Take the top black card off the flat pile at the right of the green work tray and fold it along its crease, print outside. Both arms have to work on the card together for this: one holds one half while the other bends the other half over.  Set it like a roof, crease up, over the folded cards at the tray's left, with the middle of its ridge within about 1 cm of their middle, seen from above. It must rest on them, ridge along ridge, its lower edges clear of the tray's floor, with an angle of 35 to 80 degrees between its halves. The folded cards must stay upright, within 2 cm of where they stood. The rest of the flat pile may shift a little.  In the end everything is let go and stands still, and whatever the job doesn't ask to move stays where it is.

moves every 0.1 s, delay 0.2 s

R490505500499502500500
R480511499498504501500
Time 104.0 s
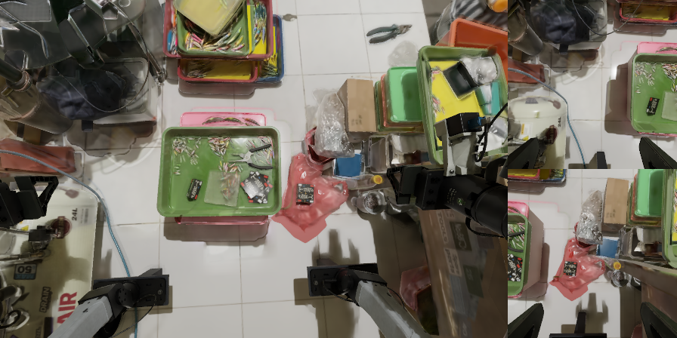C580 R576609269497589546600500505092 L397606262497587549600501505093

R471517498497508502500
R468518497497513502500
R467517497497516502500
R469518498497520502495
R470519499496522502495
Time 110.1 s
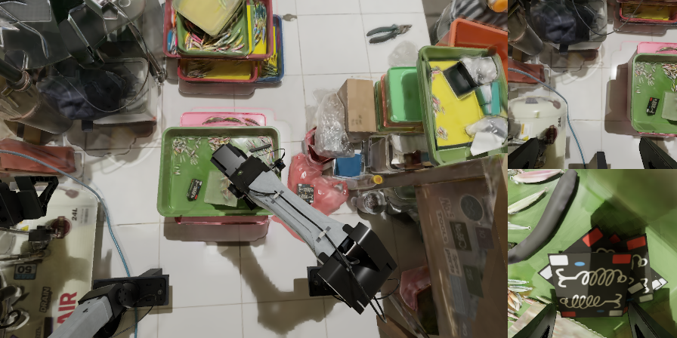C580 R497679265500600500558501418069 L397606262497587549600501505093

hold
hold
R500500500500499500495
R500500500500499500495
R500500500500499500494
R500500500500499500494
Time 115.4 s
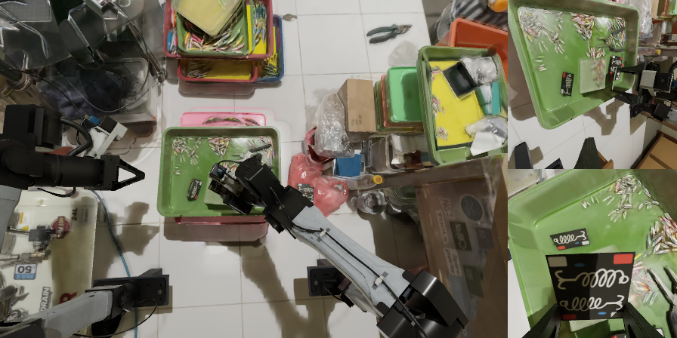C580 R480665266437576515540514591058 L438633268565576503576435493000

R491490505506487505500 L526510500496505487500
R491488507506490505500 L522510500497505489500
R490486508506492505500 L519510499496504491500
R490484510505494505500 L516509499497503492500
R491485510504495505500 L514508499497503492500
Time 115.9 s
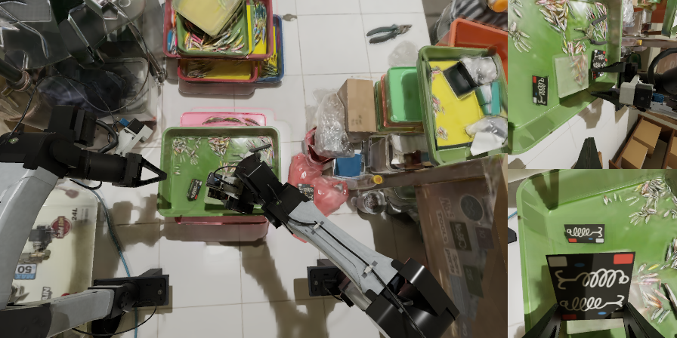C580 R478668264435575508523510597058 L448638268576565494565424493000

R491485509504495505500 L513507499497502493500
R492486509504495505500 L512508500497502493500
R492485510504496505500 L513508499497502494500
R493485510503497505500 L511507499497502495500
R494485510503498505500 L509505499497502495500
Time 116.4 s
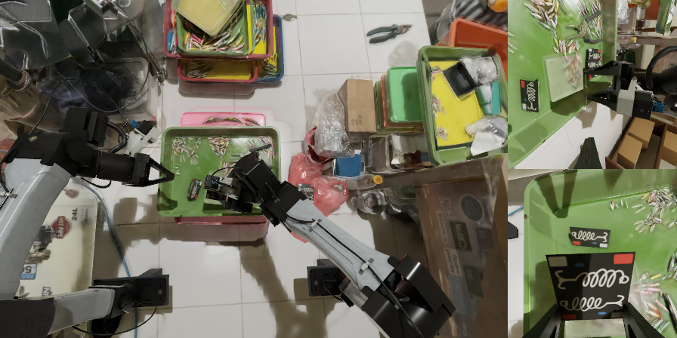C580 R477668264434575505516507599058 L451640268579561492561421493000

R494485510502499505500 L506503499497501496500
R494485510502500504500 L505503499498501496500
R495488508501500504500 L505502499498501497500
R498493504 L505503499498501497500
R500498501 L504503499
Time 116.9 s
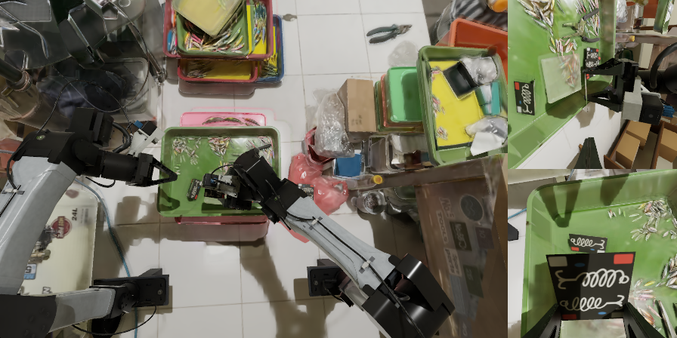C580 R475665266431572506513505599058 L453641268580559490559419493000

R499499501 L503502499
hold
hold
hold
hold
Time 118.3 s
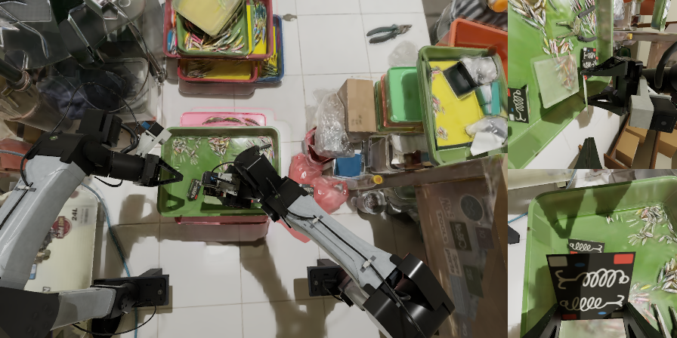C580 R475664267430571505513505599058 L456644268581557489557418491000

L530504492497496500500
L525506492496496501500
L521510493496496501500
L509512496496495501500
L500512497496496502500
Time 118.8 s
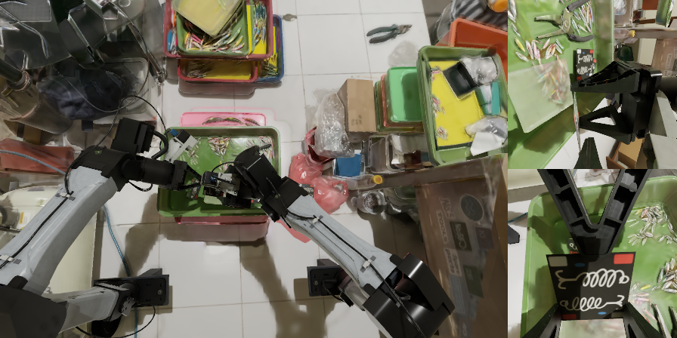C580 R475664267430571505513505599058 L469651266581557488556418489000

L493513500497496502500
L491514503499497501500
L491512503499497501500
L492512503
L493511504
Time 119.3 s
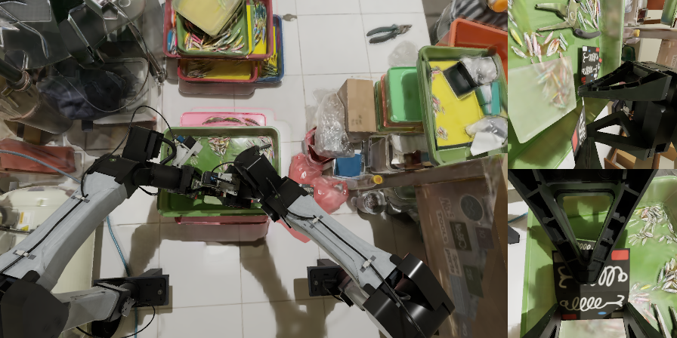C580 R475664267430571505513505599058 L471657264582556487556417492000

L494508504
L495508503
L497507504
L498508503
L497507502
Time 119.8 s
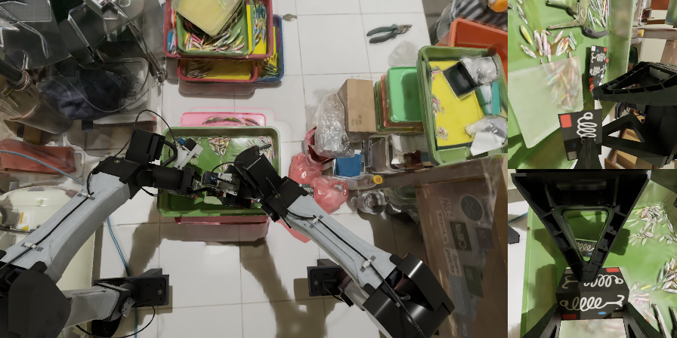C580 R475664267430571505513506599058 L471661264582556487556417493000

L499506501
L502506502
L502505502498498502500
L500504501498498502500
L500502501498498502500
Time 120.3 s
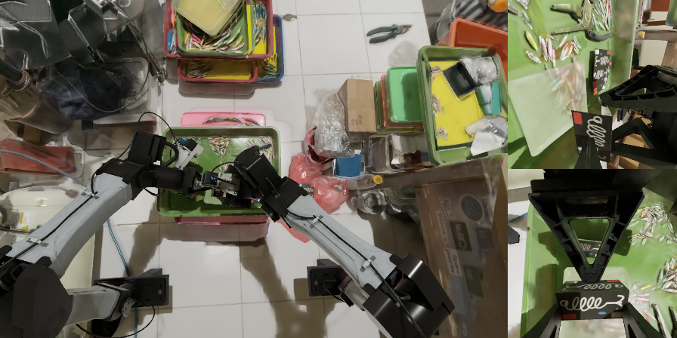C580 R475664267430571505513505599058 L471664264582556489556417492000

L499502501
L499502501
L499502501
L499501501
hold
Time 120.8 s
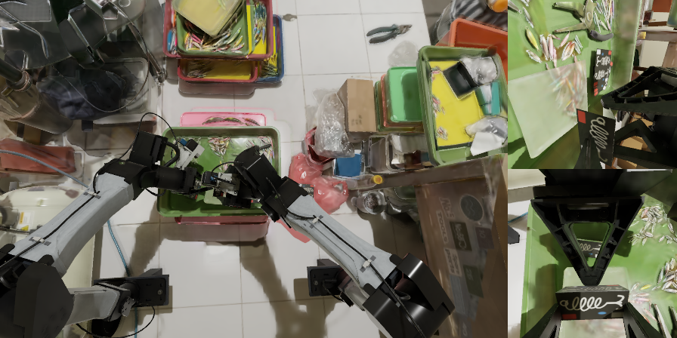C580 R475664267430571505513505599058 L471664264582556489556417493000

hold
hold
hold
hold
hold
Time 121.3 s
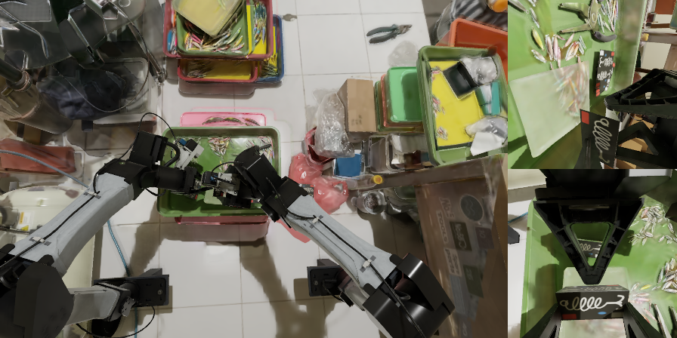C580 R475664267430571505513505599058 L471665265581558489557418495000

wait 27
L487495502
L475492503
R495499500501500501500 L466484507
R489499499501500503500 L462476516506500498500
R488499499500501503500 L466474517509501497500
R480502497499502506500 L467473516509502497500
R473502496499502510500 L465472514508502498500
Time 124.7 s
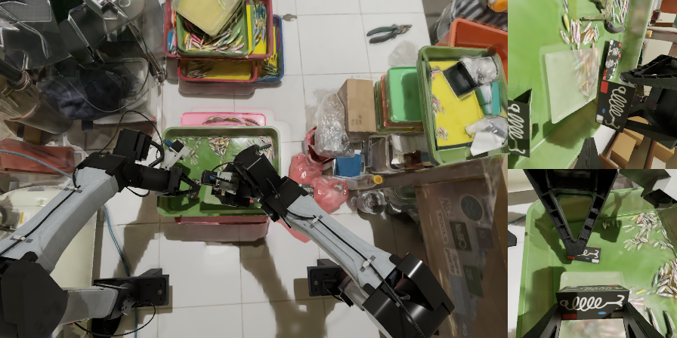C580 R473663268428569508513503599058 L461661263580558486559419500000

R474505494498502510500 L467474515508502498500
R477515490495502508500 L467476515508501498500
R479522488494502507500 L466478513507501499500
R481527487493502505500 L467481512505501500500
R489534487492502501500 L471486512505502500500
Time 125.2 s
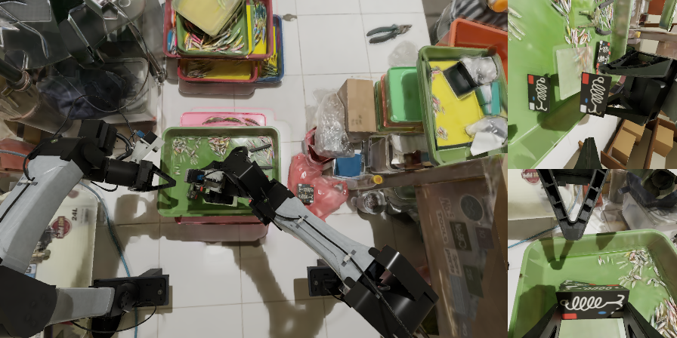C580 R460658271417554513514497599058 L448649265581557487557418497000

R495537489493502499500 L476492510504502501500
R500537490493502497500 L480495509503501501500
R503533490494502496500 L484498507
R504528491495501496500 L489500506
R505525492496501497500 L492503505
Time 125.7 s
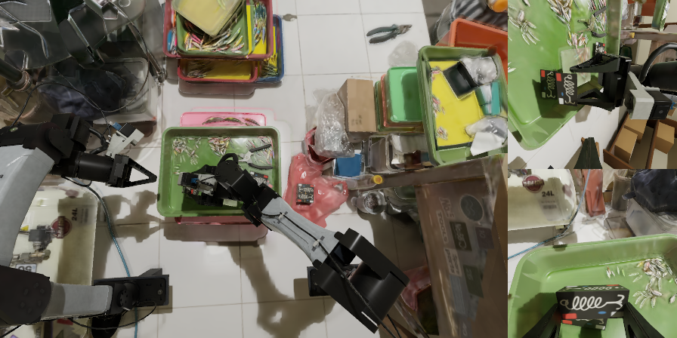C580 R454665269413548513515501599058 L439643267582556489556417493000

R505526492496501497500 L493503505
R506526491495501496500 L493503505
R506526491495500496500 L493503505
R506525490496500496500 L493504505
R506524491496500497500 L495503504
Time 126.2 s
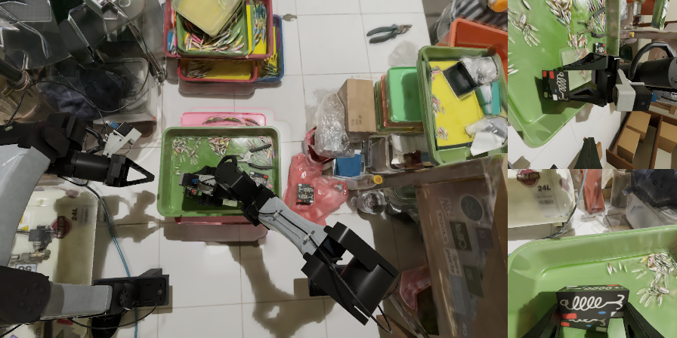C580 R453669270413548513516501599058 L438642268582557489556418492000

R507521491496500496500 L497502502
R507519490496500496500
R507516490496500496500
R507516490496500496500
R507516490496500497500
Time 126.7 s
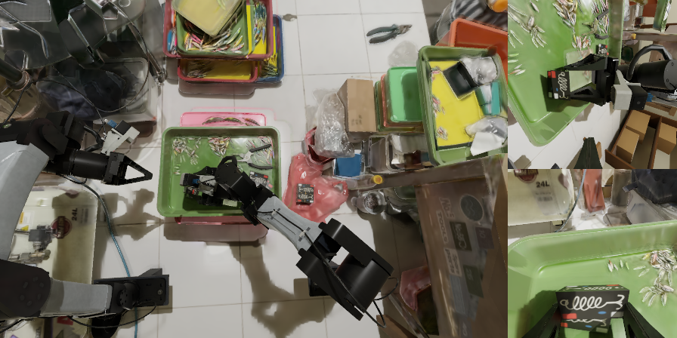C580 R453671270413548513516501599058 L437643269581557489557418493000

R507516490496500497500
R505513493497500497500
R502507496
R501503498
R501503499
R501502499
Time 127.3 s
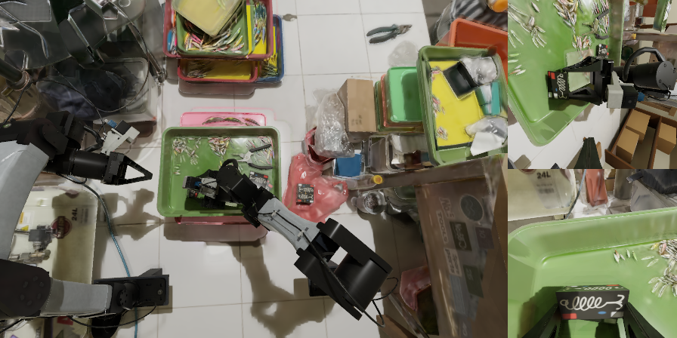C580 R454675267415551512516503599058 L437643269581557489557418493000

hold
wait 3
R500501500500500500514
R500501500500500500513
R500501500500500500507
hold
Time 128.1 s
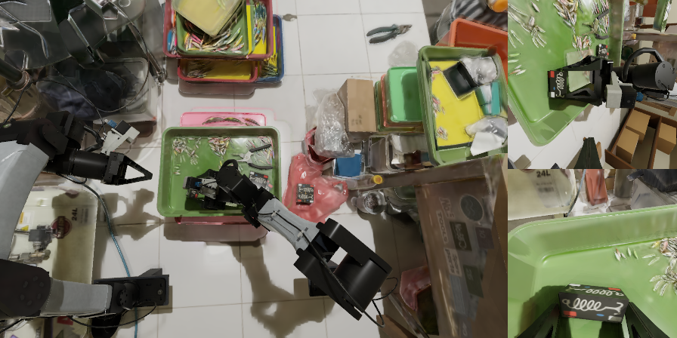C580 R455675267415551512516504599067 L437643269581557489557418493000

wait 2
R503495501
R505490502
R510480501
R514468498
R519454494501499503500
R521445492502498505500
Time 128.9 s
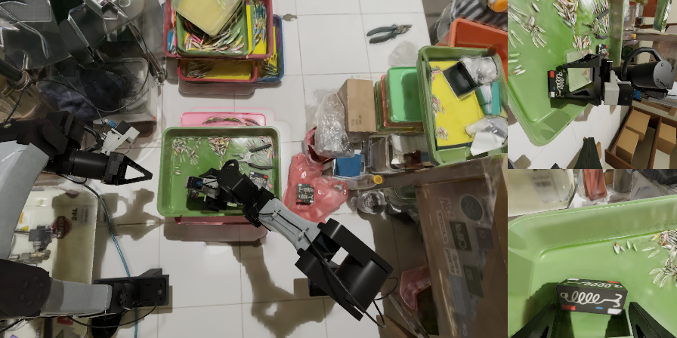C580 R457676267417554512518505598070 L437643269581557489557418493000

R522443488502497505500
R524444489503496505500
R516457495503497505500
R508469500504497506500
R503483500503497504500
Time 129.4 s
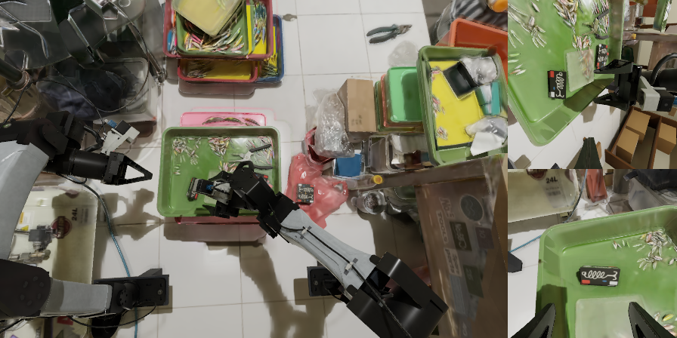C580 R466662263418555512518506598070 L437643269581557489557418493000

R503487500502498503500
R502486501503498503500
R502486501503498503500
R502487501502498503500
R501490501502499502500
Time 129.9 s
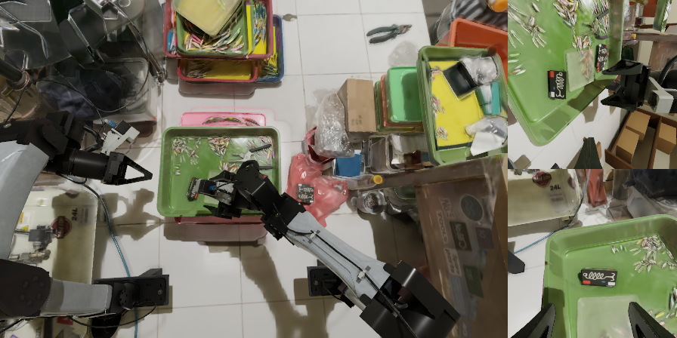C580 R467658263416554512517505598070 L437643269581557489557418493000

R500495500
hold
hold
hold
hold
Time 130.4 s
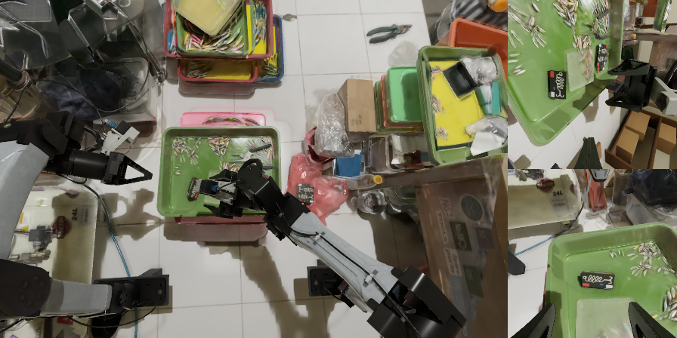C580 R468656263415552512516504599070 L437643269581557489557418493000

hold
hold
hold
hold
hold
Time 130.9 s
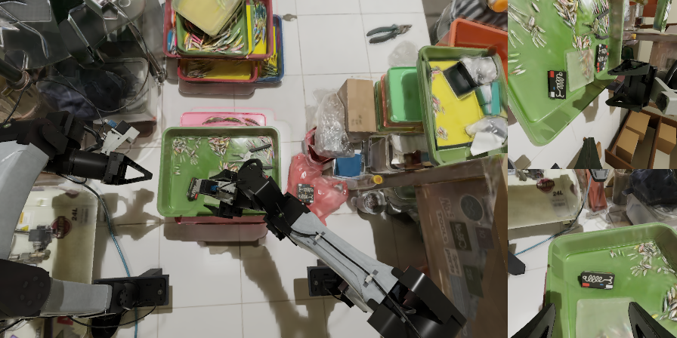C580 R468656263415552512516504599070 L437643269581557489557418493000

hold
hold
hold
hold
hold
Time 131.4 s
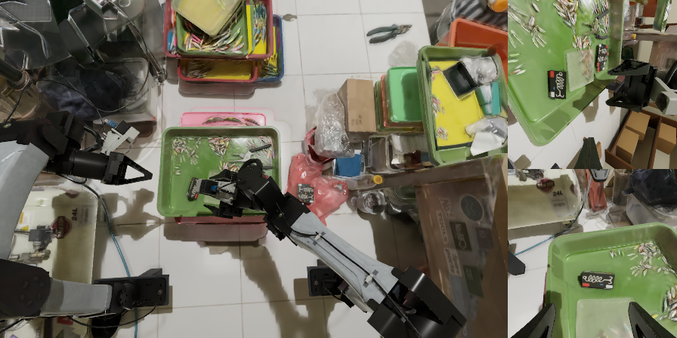C580 R468656263415552512516504599070 L437643269581557489557418493000

done
